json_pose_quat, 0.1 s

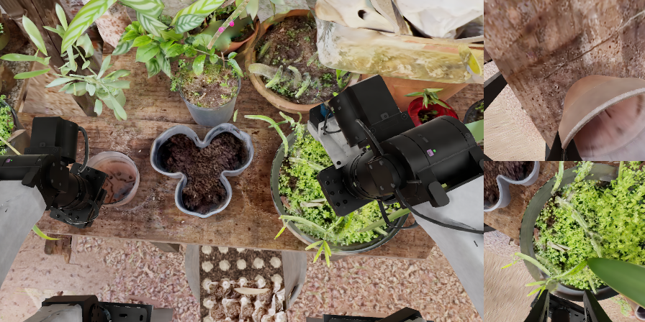R 232 -151 221, 17 9 -98, 50 -86 1, 36. L 224 280 70, 11 -4 -99, 95 -29 12, 3. Camera 51 -7 797, 35 2 -94, 5 -100 0
{"right": {"position": [0.232, -0.151, 0.221], "rotation": [0.020, -0.961, -0.259, -0.095], "gripper": 0.036}, "left": {"position": [0.224, 0.280, 0.070], "rotation": [0.051, 0.803, 0.592, 0.034], "gripper": 0.003}}

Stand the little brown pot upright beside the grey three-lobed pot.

{"right": {"rotation": [0.020, -0.961, -0.260, -0.094]}, "left": {"position": [0.234, 0.275, 0.069], "rotation": [0.075, 0.809, 0.582, 0.048], "gripper": 0.000}}
